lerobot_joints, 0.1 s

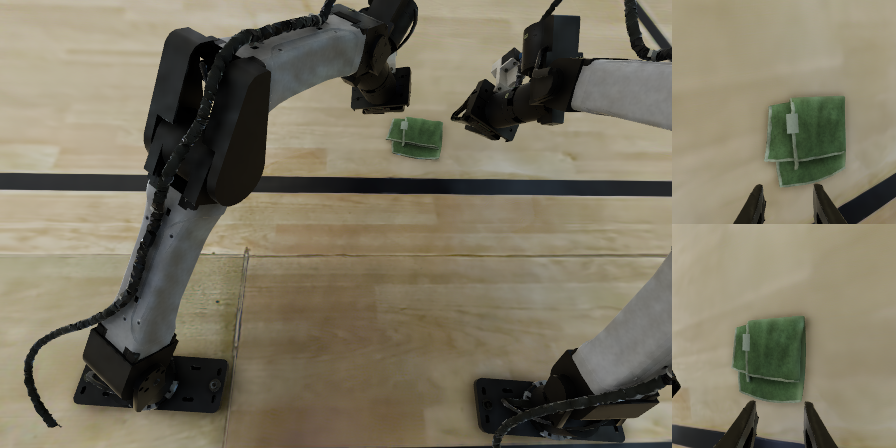R joints 5 111 77 -22 -16 25, 480 -189 91, 52 33 -79, -12 -89 -45, 33. L joints -32 137 121 -40 6 -29, 500 -51 90, 41 -38 -83, -16 -93 34, 34. Camera -25 42 562, 48 -1 -88, 6 -100 4
{"right_j1.pos": 5.2, "right_j2.pos": 111.2, "right_j3.pos": 77.4, "right_j4.pos": -21.6, "right_j5.pos": -16.2, "right_j6.pos": 24.7, "right_grip.pos": 36, "left_j1.pos": -32.0, "left_j2.pos": 137.3, "left_j3.pos": 120.8, "left_j4.pos": -40.0, "left_j5.pos": 5.8, "left_j6.pos": -28.6, "left_grip.pos": 36}

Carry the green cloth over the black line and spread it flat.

{"right_j1.pos": 5.2, "right_j2.pos": 110.9, "right_j3.pos": 77.9, "right_j4.pos": -22.1, "right_j5.pos": -16.5, "right_j6.pos": 24.2, "right_grip.pos": 36, "left_j1.pos": -32.0, "left_j2.pos": 136.4, "left_j3.pos": 120.7, "left_j4.pos": -40.5, "left_j5.pos": 5.8, "left_j6.pos": -28.4, "left_grip.pos": 36}
